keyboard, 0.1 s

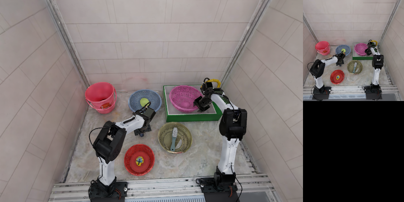R 346 818 627, -18 95 24, -56 -30 77, 44. L -65 867 466, -13 95 28, -94 -3 -33, 65. Camera 909, 0 76 65, 100 -1 0

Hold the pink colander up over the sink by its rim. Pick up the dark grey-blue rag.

R> f1 x1 L> f1 x1
